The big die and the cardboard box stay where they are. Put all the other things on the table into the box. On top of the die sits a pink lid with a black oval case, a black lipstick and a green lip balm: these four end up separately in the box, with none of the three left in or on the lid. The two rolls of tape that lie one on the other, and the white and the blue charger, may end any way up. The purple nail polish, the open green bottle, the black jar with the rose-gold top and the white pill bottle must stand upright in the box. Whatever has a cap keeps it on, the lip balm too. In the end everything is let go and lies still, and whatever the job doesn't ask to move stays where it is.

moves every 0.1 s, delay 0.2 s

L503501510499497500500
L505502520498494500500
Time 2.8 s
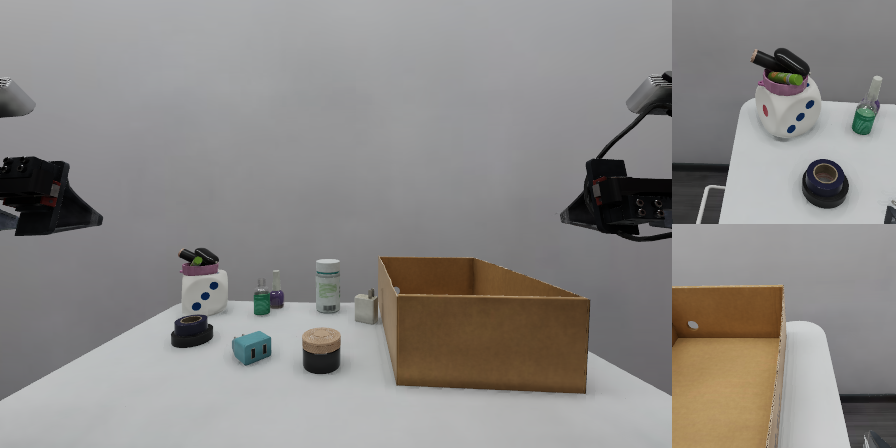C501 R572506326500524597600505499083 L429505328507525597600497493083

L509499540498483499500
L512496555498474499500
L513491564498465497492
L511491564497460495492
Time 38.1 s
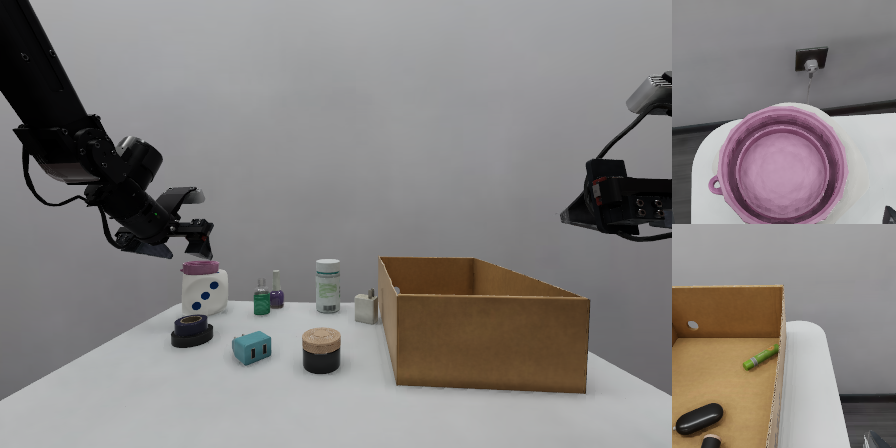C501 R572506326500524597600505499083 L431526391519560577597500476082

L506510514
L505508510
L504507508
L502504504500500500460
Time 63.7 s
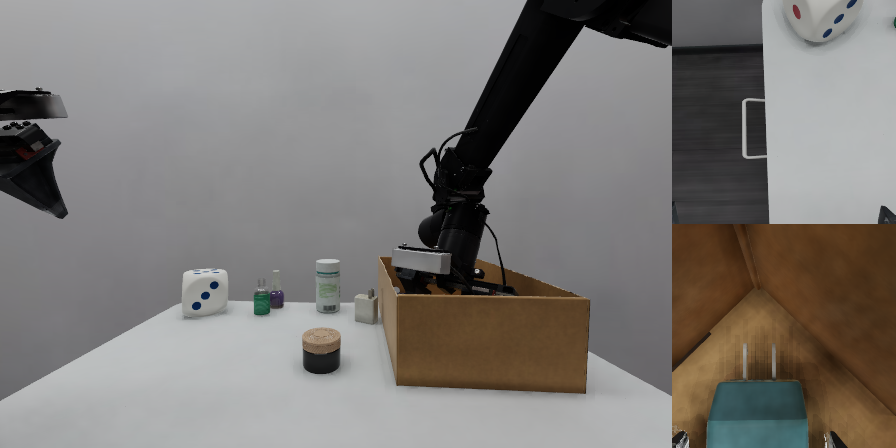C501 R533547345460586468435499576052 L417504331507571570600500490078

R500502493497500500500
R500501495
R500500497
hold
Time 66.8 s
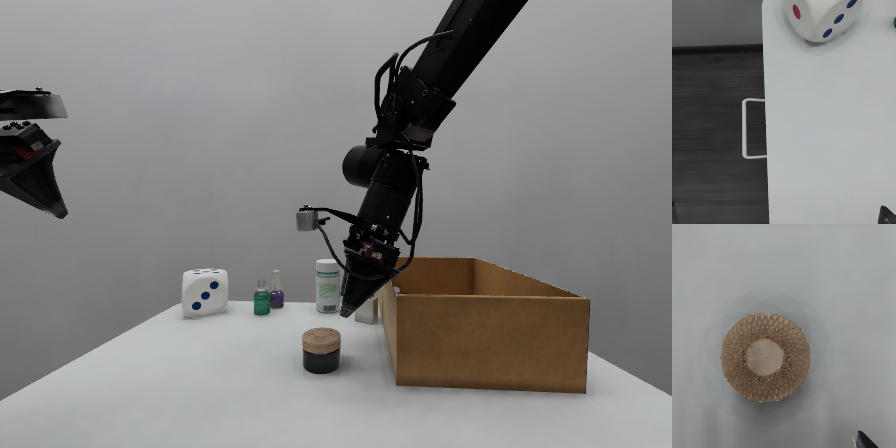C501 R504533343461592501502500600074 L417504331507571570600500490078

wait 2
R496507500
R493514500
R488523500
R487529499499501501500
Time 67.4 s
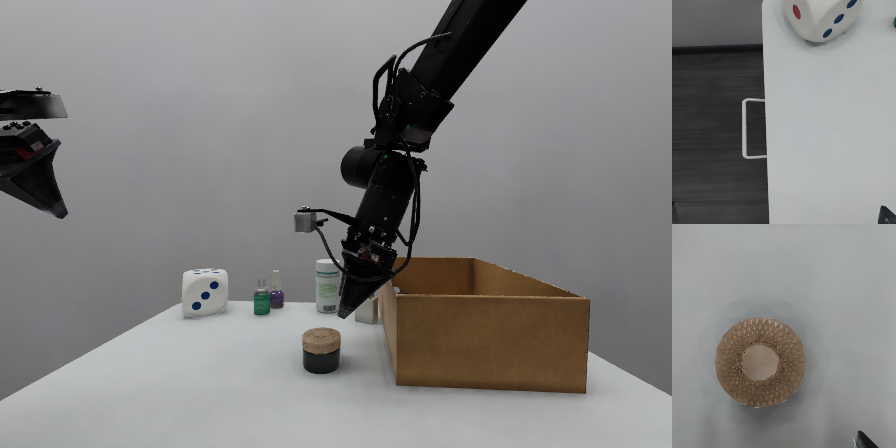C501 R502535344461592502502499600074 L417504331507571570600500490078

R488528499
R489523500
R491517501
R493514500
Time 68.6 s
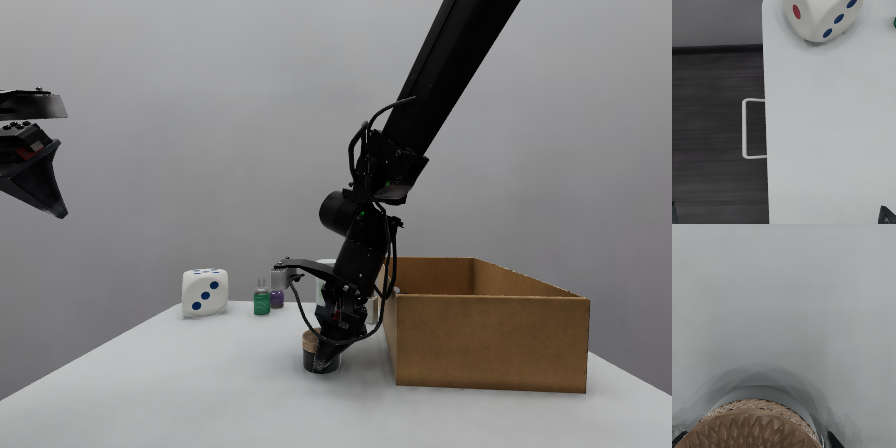C501 R496550344461592501503500600050 L417504331507571570600500490078

R500495499
R499496499
R499496500
R499496500
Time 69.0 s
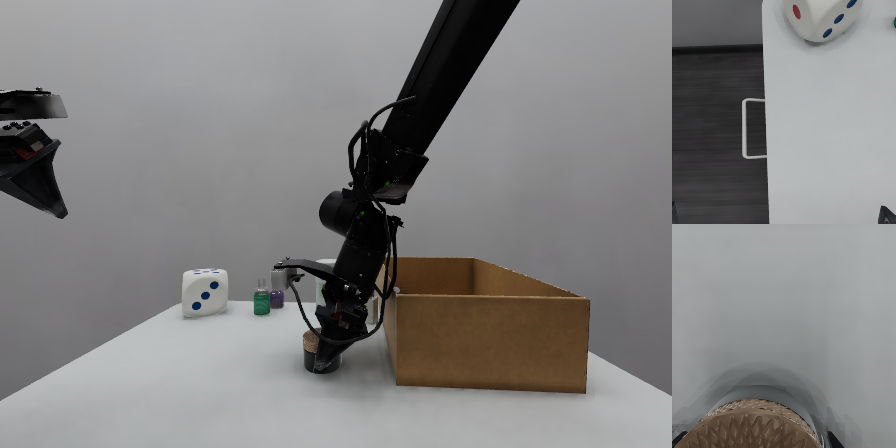C501 R496550344461592501503500600050 L417504331507571570600500490078

R499496500
R499496500
R499496500
R499497500
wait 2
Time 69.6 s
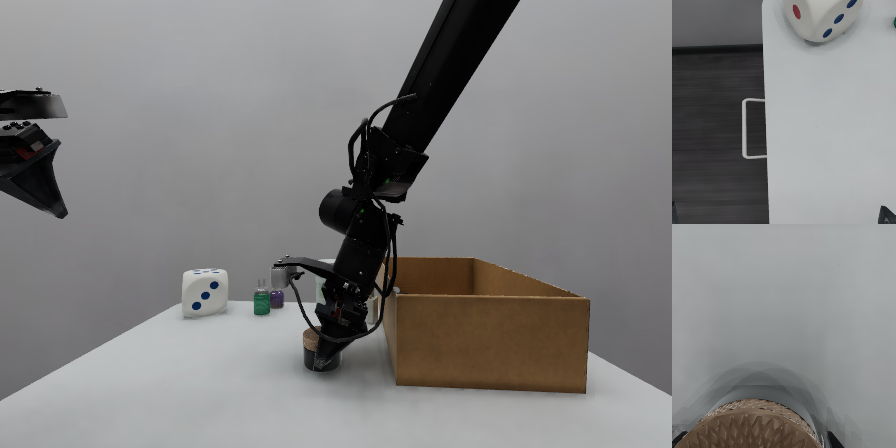C501 R496549344461592501503500600050 L417504331507571570600500490078

hold
R502491501
R505483503
R510465507
R514453509
R521443511500507501490
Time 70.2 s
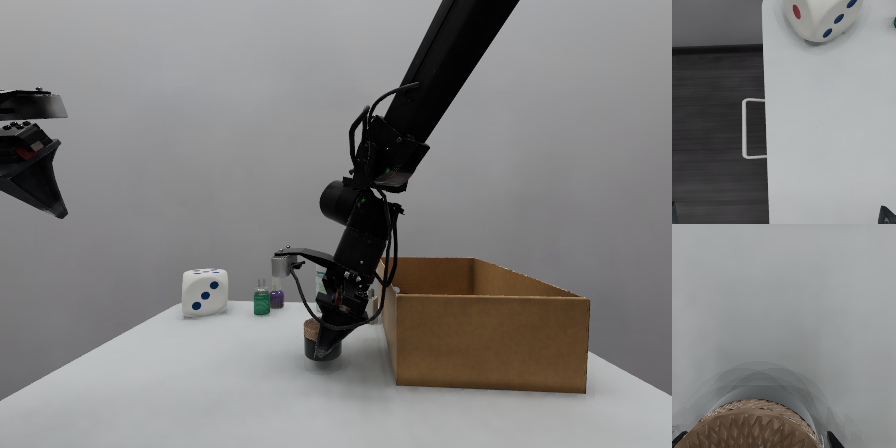C501 R497543344461592501503500600050 L417504331507571570600500490078

R524439511499514500490
R534444517498521500490
R542450524498526499490
R554471531498530498490
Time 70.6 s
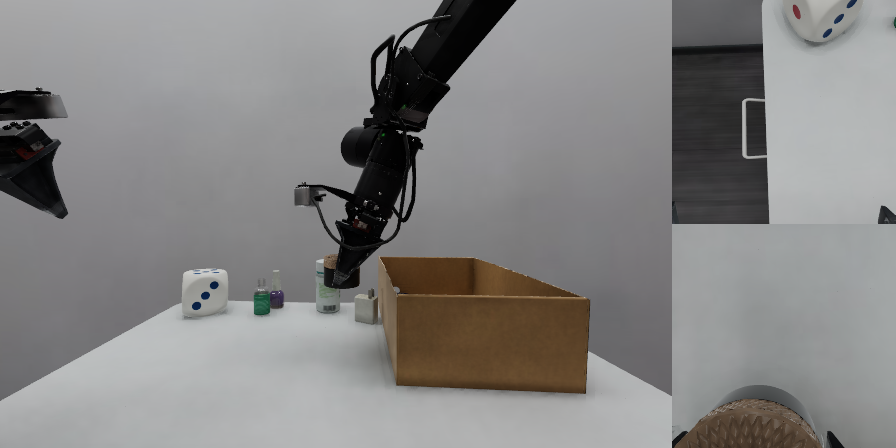C501 R505519350459591508517499599050 L417504331507571570600500490078

R561488536499532498490
R562509538499531499490
R560520538500530499490
R548539533500526500490
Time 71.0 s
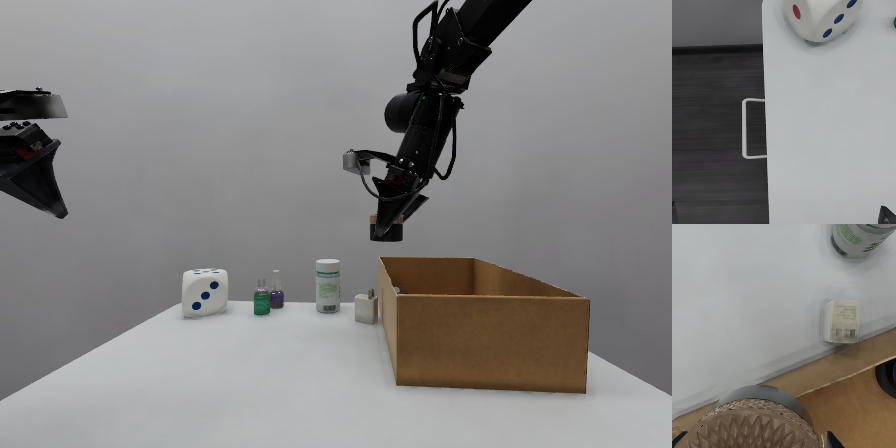C501 R526512363466592521553500585050 L417504331507571570600500490078

R538553529500522500490
R521561518500513500490
R511559512502507499490
R503547507502503499490
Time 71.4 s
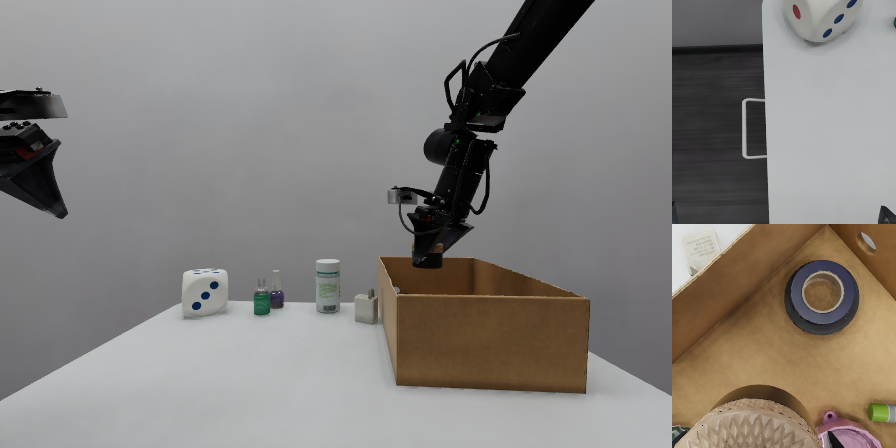C501 R542529372474592528575501566050 L417504331507571570600500490078

R502536506
R501527506
R501524504
R502519502
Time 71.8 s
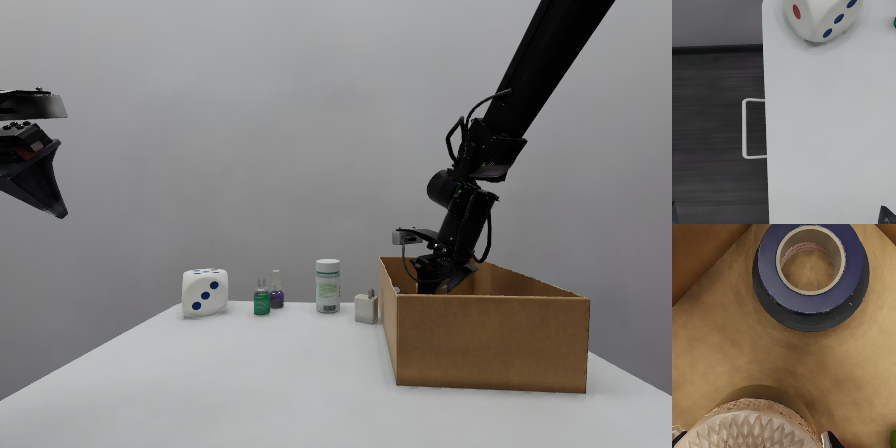C501 R542544373474592530576500565050 L417504331507571570600500490078

R502515502
R502509502501500499514
R502506501500500499514
R503504500500500499512
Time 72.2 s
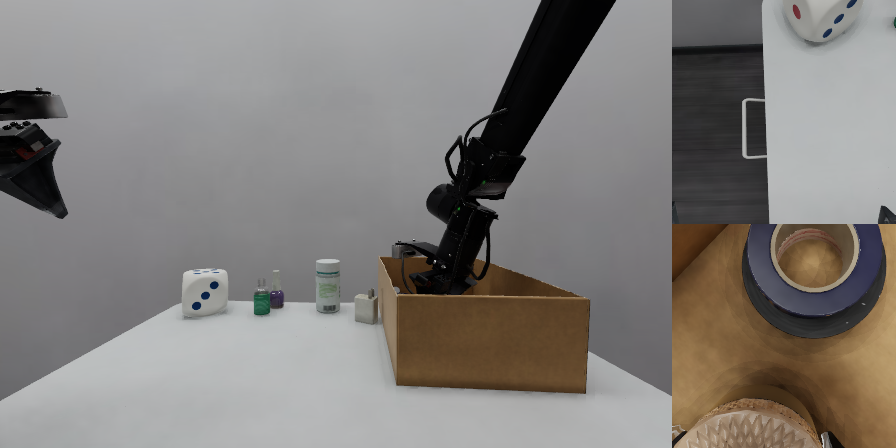C501 R542548374474592530576500565050 L417504331507571570600500490078

R503505500
R503505500
R503505500
R502504499
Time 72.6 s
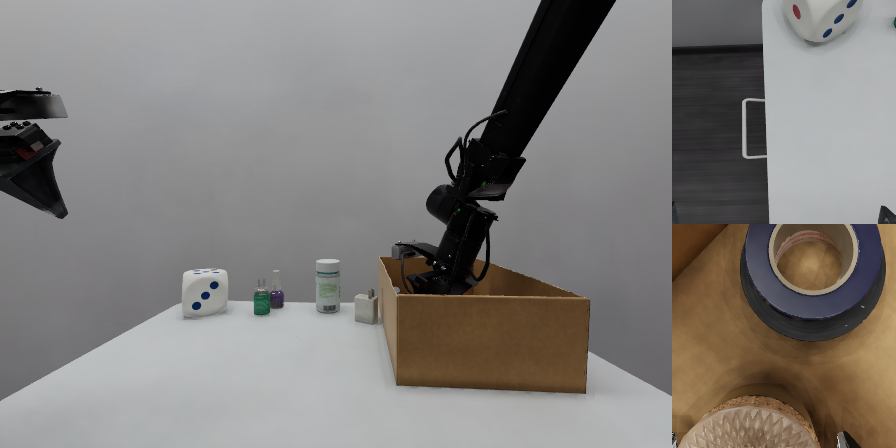C501 R542548374474592530576500565062 L417504331507571570600500490078

R501502500
R501502500
R501502499
R501501500
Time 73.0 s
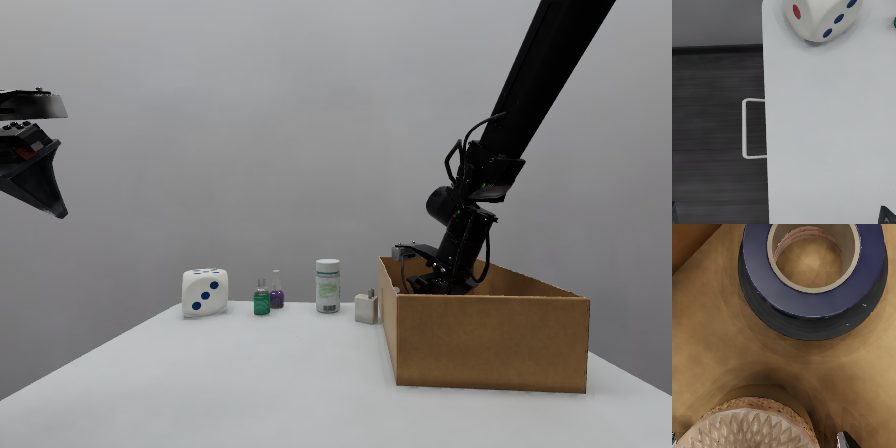C501 R542549374475592530576500565062 L417504331507571570600500490078

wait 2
R500489499
R499479498
R499456498500501501500
R499438501502503502500
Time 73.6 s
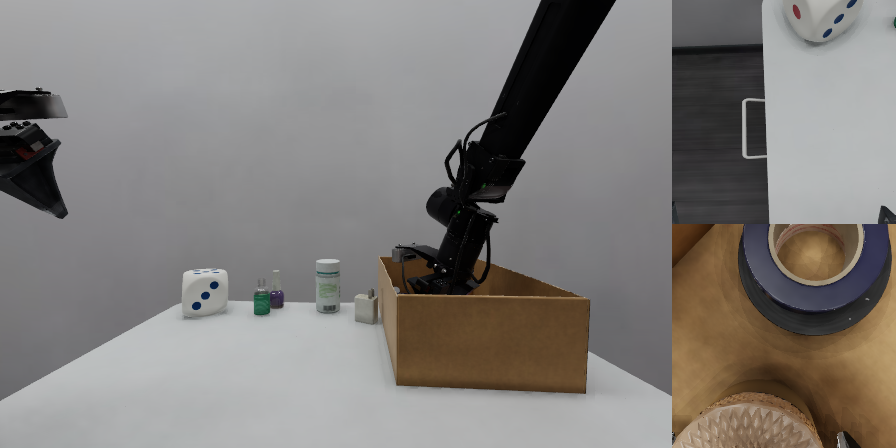C501 R542547373475592529576500565062 L417504331507571570600500490078

R486435500503506504500
R473440499503508505500
R449457498504511506500
R435470501506514507500
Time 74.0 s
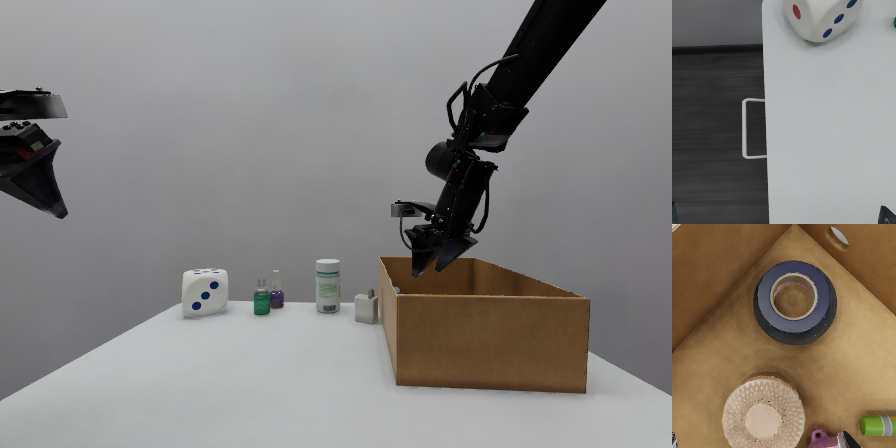C501 R537525374474590535579499561062 L417504331507571570600500490078

R425485503508517507500
R424493508510519508500
R425499509510519507500
R426499509511519507500
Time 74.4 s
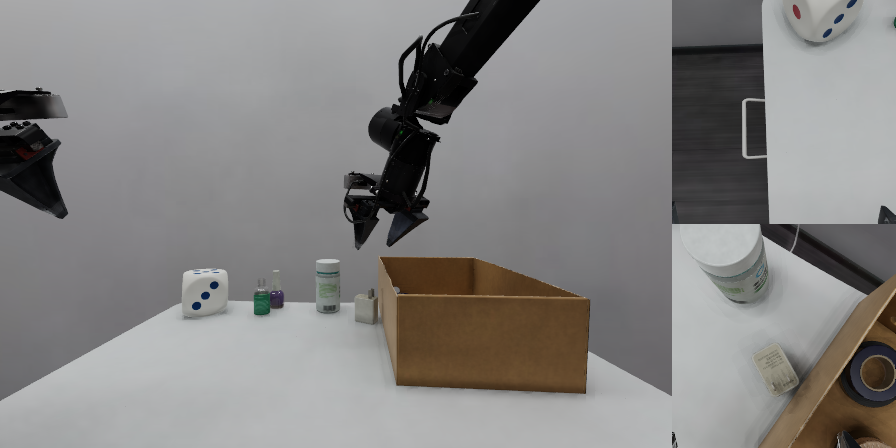C501 R510518374475584548588499548062 L417504331507571570600500490078

R426500510511519507500
R426502509511518506500
R441512507508515505500
R456522505506512503500
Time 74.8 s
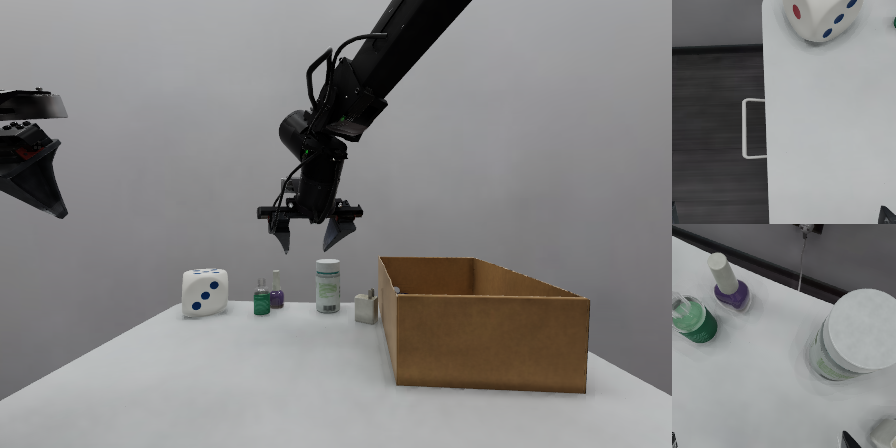C501 R480521377480575563595500530062 L417504331507571570600500490078

R474521504504509502500
R487516505503507501500
R494503505503504501500
R497496504502503501500
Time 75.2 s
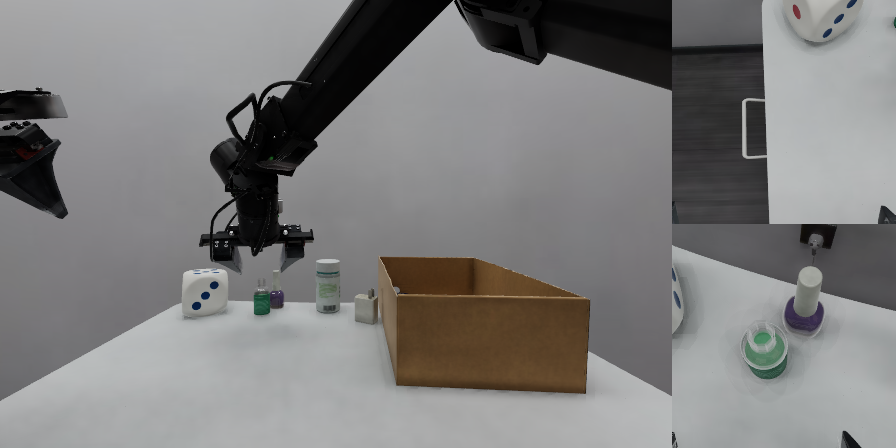C501 R467530378486572568598500521062 L417504331507571570600500490078

R498494502
R500495501
R501497501
R500497501
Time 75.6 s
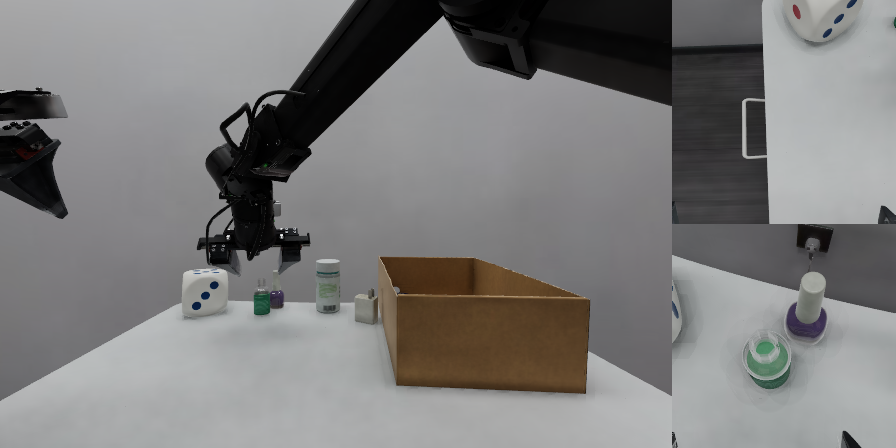C501 R467530379486572568598500519062 L417504331507571570600500490078

R500497501
R500498500
hold
hold
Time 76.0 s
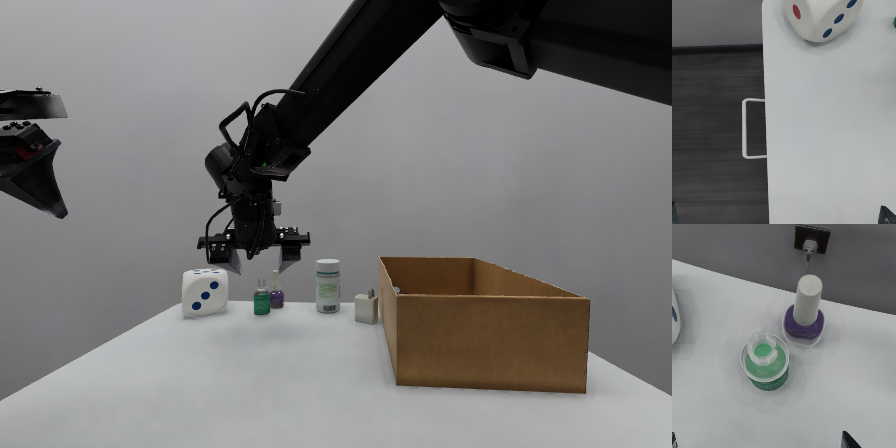C501 R467530379487571569598500518062 L417504331507571570600500490078

R499505506
R497511512
R497518519
R497522523500499500500
R497521520
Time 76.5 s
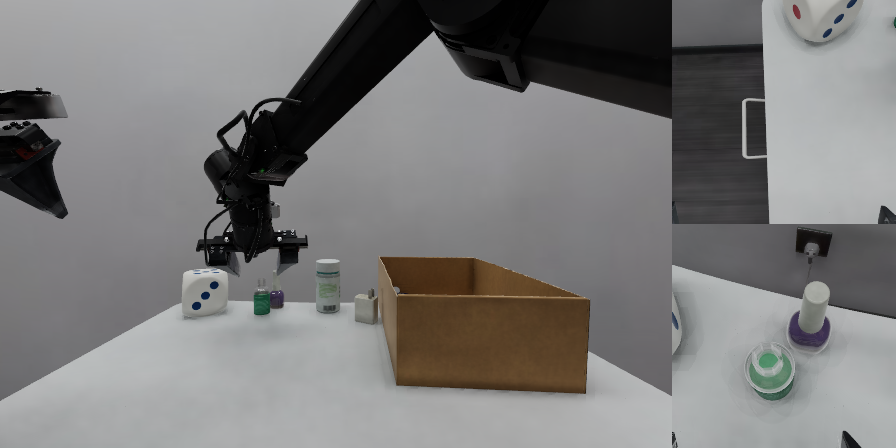C501 R465533382487570570598501518062 L417504331507571570600500490078

R497518518
R497513515
R496511510
R497509507
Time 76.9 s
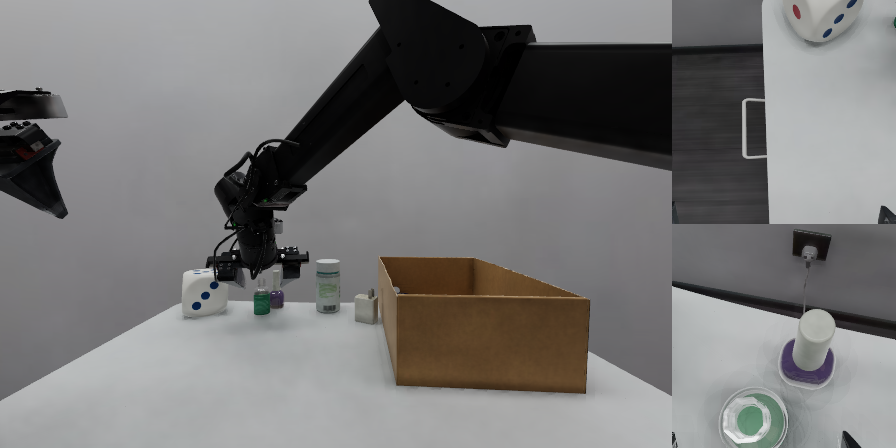C501 R465540390487570570599501517062 L417504331507571570600500490078

R498508506
R500505503500499499460
R500503500500499500460
R500500500500499500460
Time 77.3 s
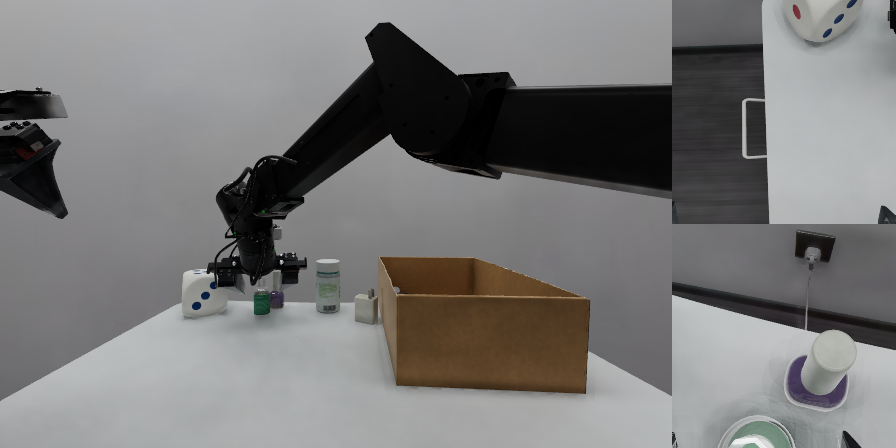C501 R464542392487570570598501517049 L417504331507571570600500490078

R499497500500499500470
R499495500500499500471
R499494500500499500471
R499494500
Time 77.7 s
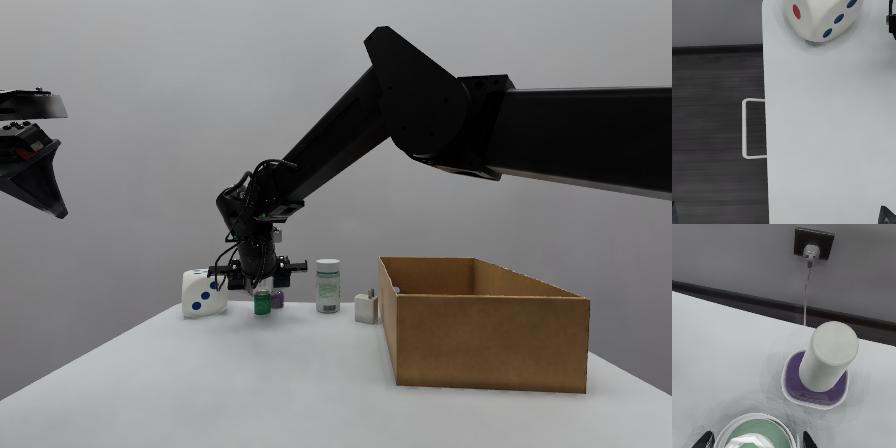C501 R464543392488571570598500517030 L417504331507571570600500490078

R499494501
R499494501
R499495501
R499494501
R499494501
R499495501
R499496501
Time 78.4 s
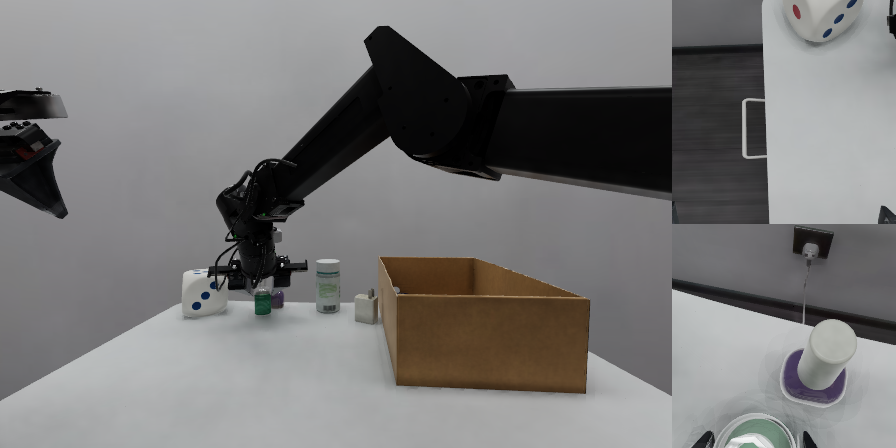C501 R465543392488571569598500518030 L417504331507571570600500490078

R499497501
R499498501
hold
hold
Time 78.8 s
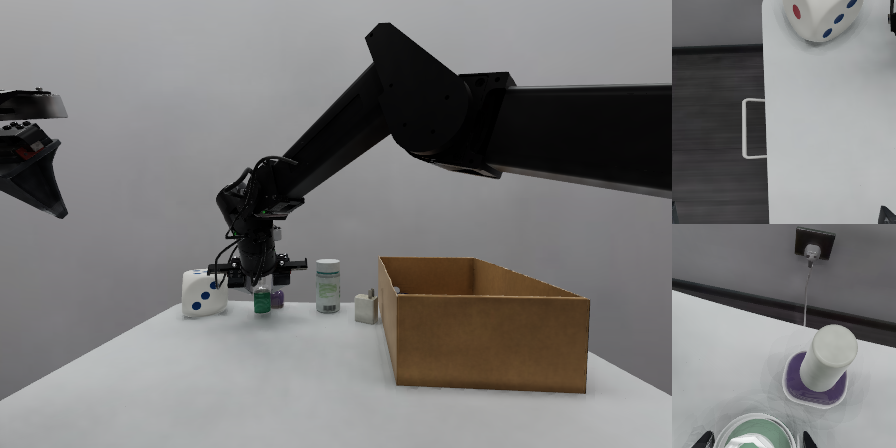C501 R464542392487571570598500518031 L417504331507571570600500490078

hold
hold
hold
hold
hold
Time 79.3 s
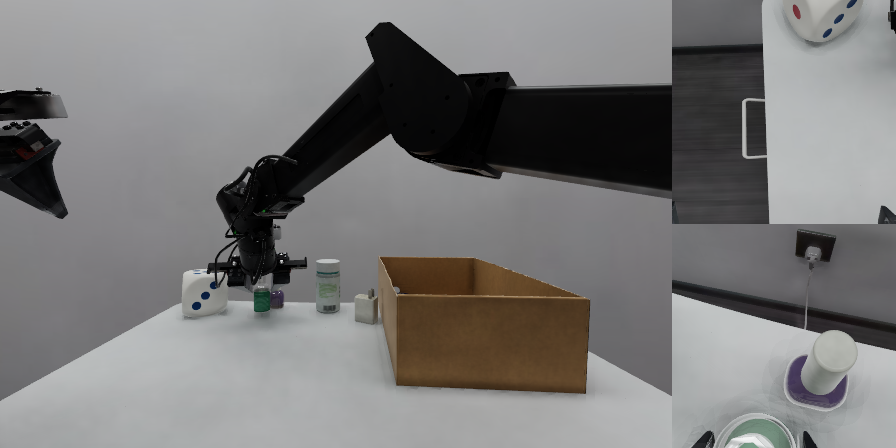C501 R464542392487570570598500518031 L417504331507571570600500490078

hold
R504492499
R507482498
R514462497500497500490
R518446497500494501490
R529439494501486501490
R539442491501480500490
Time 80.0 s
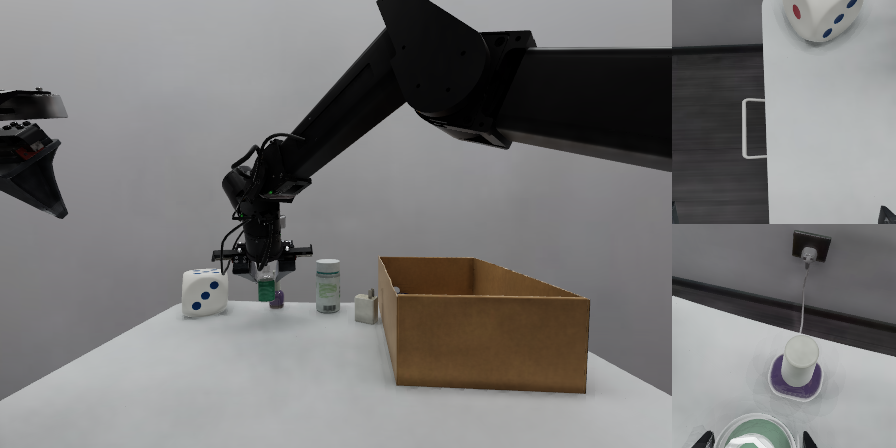C501 R468530390484571568598500522031 L417504331507571570600500490078

R550452490502475500490
R555460489502472500490
R559468486502468500490
R560472484502466500490
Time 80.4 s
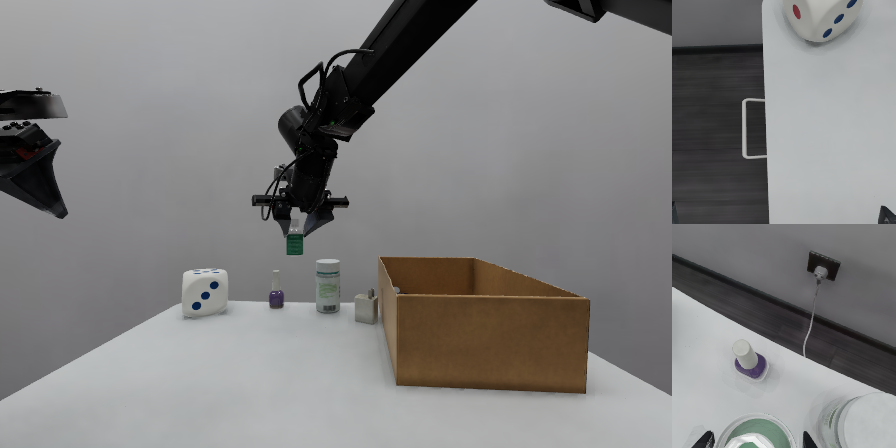C501 R487510386466571561588502547031 L417504331507571570600500490078

R560474481502465500490
R560476478501466500490
R553485477500470500490
R546492478499474501490
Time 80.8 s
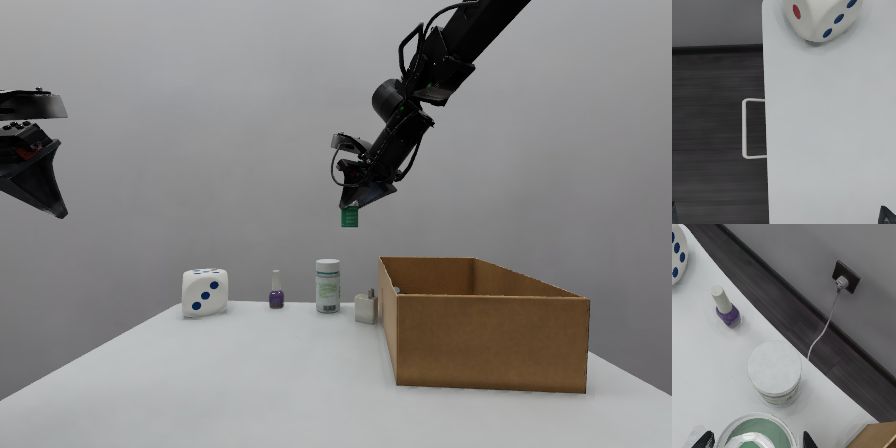C501 R514498383445570546565501576031 L417504331507571570600500490078

R527513483499478502490
R513529487499481502490
R499554490499484502490
R496570492498486502490
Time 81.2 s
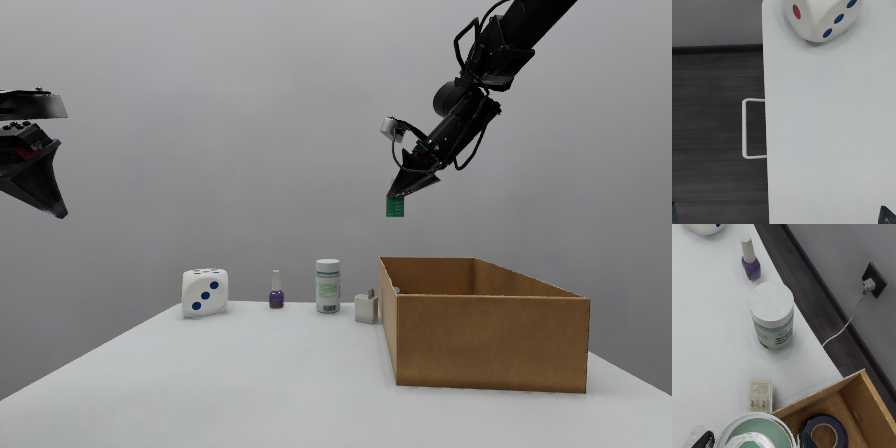C501 R528499378435569531543500590031 L417504331507571570600500490078

R495573496499491503490
R495568498500495503490
R495553499500497503490
R496541500500498503490
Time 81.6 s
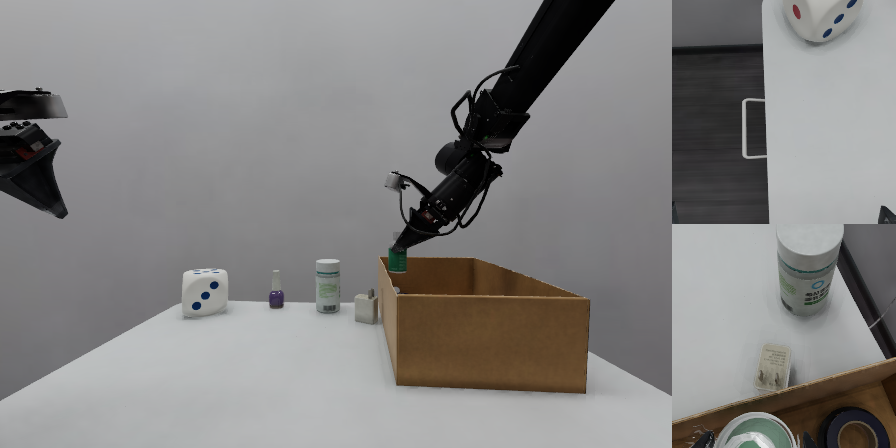C501 R527526376433571522533502594031 L417504331507571570600500490078

R496529499500499503490
R496526497499499503490
R496519496498499503490
R496515495498498503490
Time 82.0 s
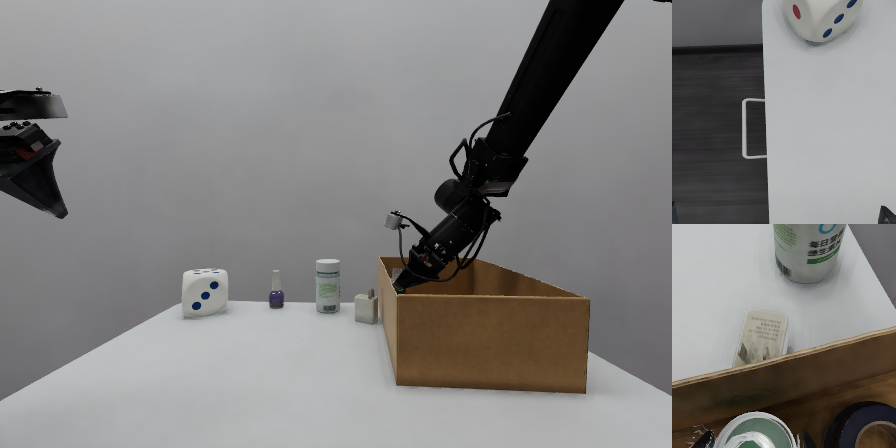C501 R527538377433570523533500594031 L417504331507571570600500490078

R497509494498498503514
R497506494498499503514
R496504494497499503512
R497505493497499503500
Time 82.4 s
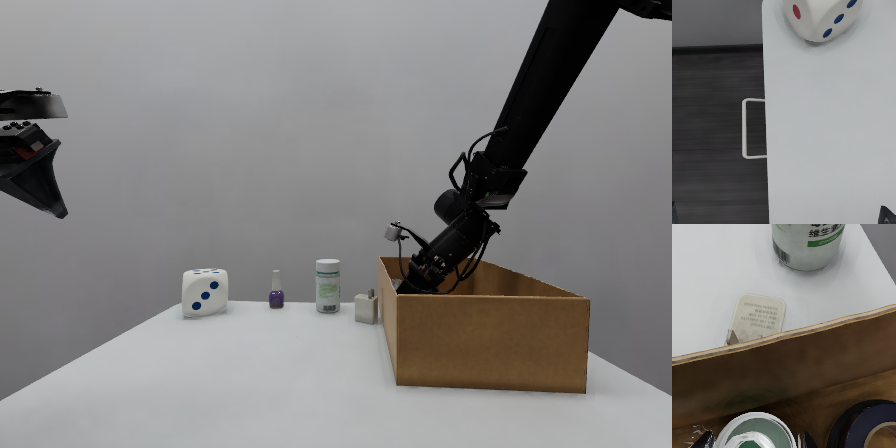C501 R527541377432570524532499595041 L417504331507571570600500490078

R497505493497499503500
R497505493497499502500
R498504495497499501500
R499503496
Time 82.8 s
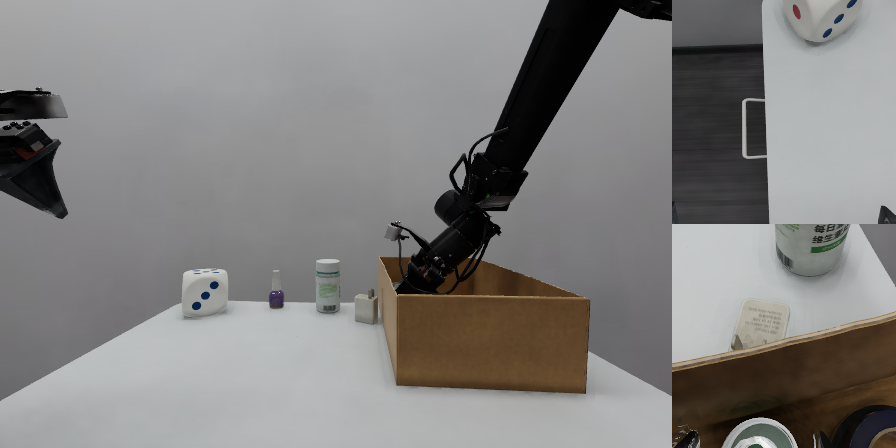C501 R527541377431569523532500595043 L417504331507571570600500490078

R500502497
hold
hold
R504492501501501499500
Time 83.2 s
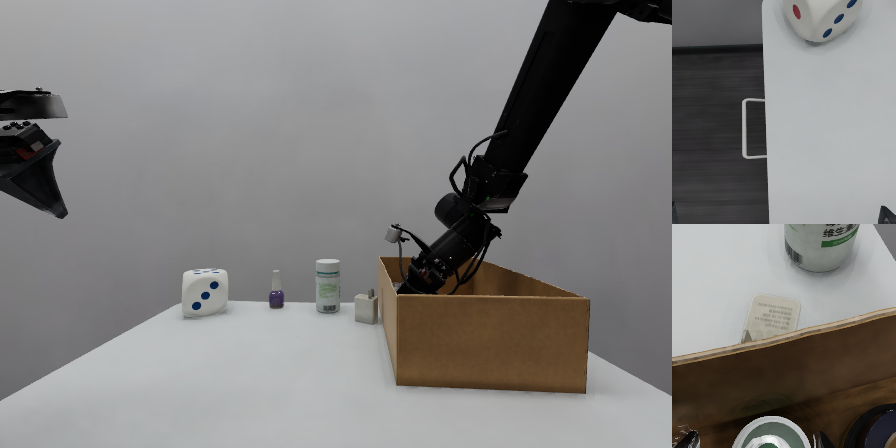C501 R526542376431569521531502595043 L417504331507571570600500490078

R508483503502502497500
R508465502502502497500
R507451501502501497500
R494445507500503494507
R483447511498506491507
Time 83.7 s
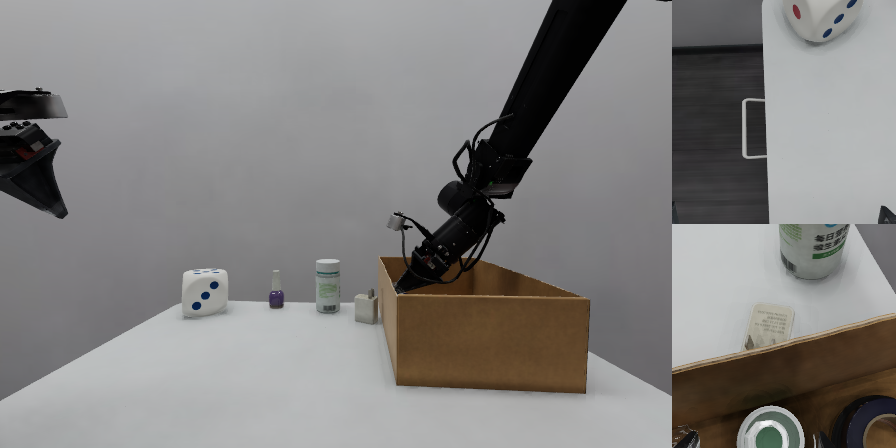C501 R528531376432569523533501594043 L417504331507571570600500490078

R466460517494510487517
R456470522492513485514
R459493522492513486520
R468510517492511487514
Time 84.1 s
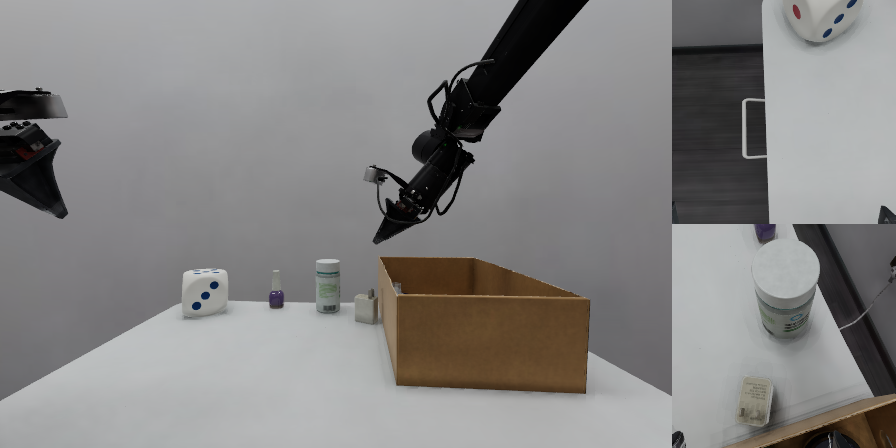C501 R516513385443578527540498592061 L417504331507571570600500490078

R482516512494508491508
R492514509497506494500
R499506506499504497500
R502501505501503498500
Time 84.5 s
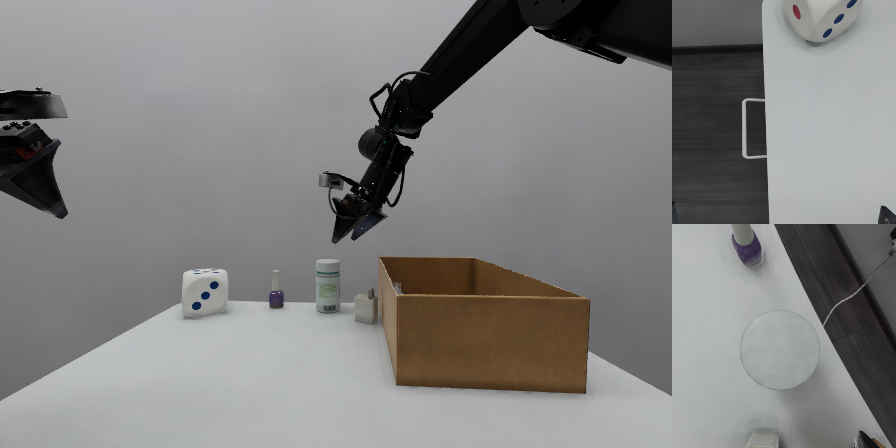C501 R505517389454585524548501588075 L417504331507571570600500490078

R502498503
R502497503
R502498503
R502498503
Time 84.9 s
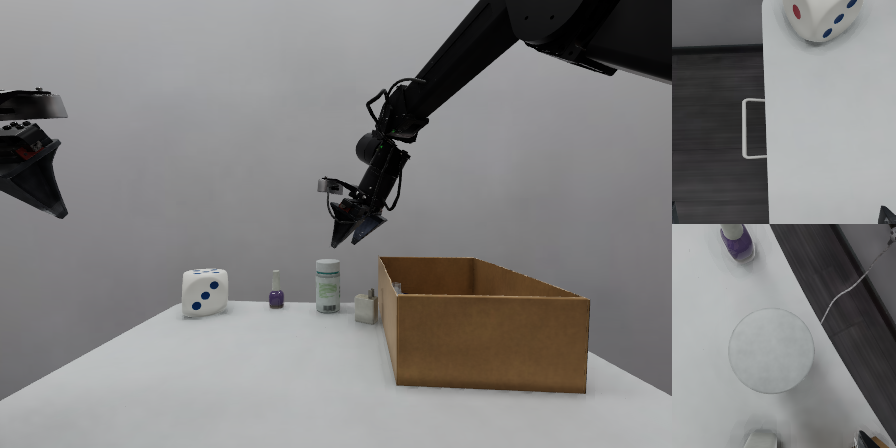C501 R505518389455586524549502587075 L417504331507571570600500490078

R501497502
R500497501
R500497501
R500497501
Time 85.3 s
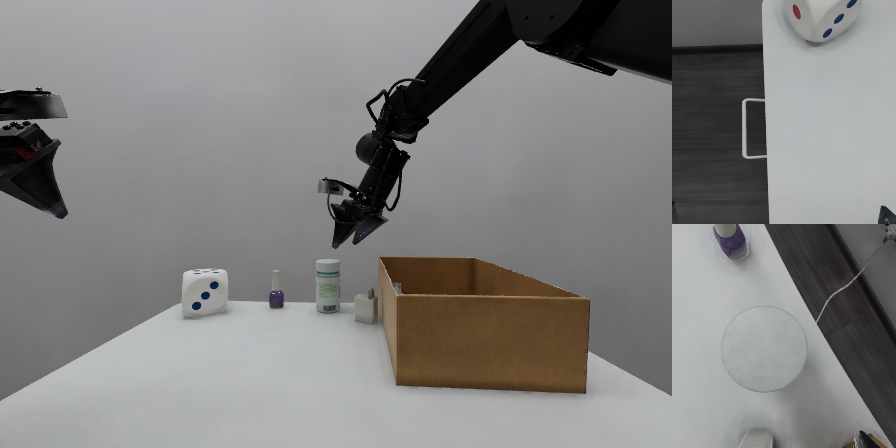C501 R506519390456586525550500587075 L417504331507571570600500490078

R500498501
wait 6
R496508502
R492515504
R486527508
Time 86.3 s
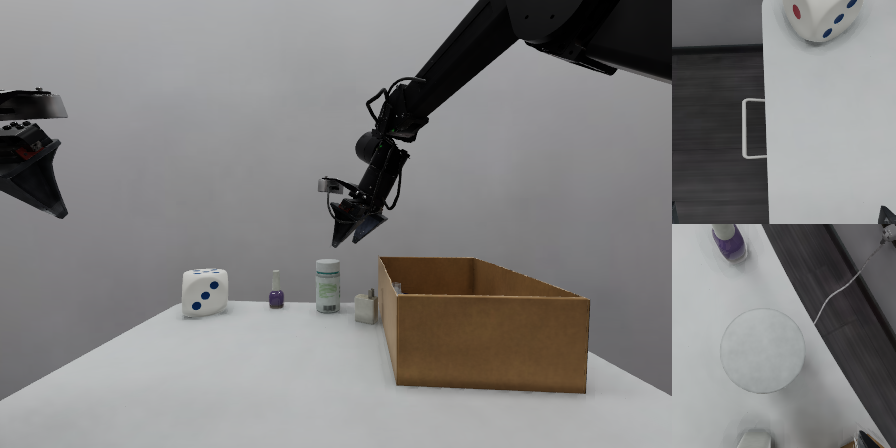C501 R506518390456586526550500587075 L417504331507571570600500490078

R482537509
R484536508
R487529507
R490522507
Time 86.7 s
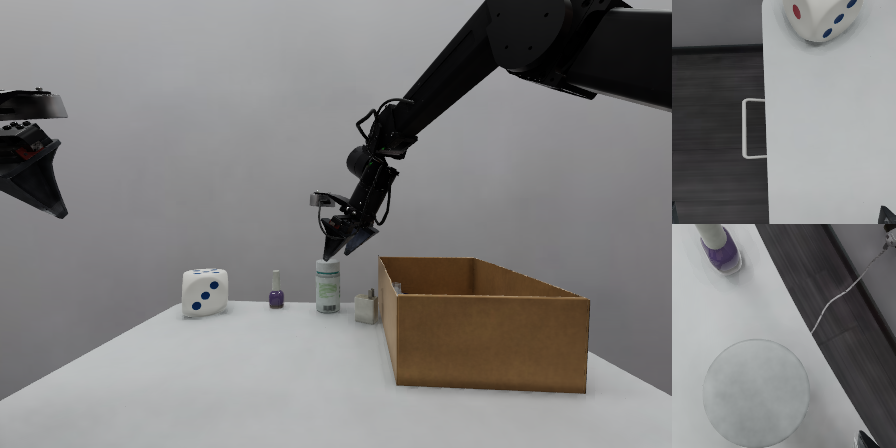C501 R500528393456586526550500587075 L417504331507571570600500490078

R492520505
R494517503
R495514502
R498509501499500500460
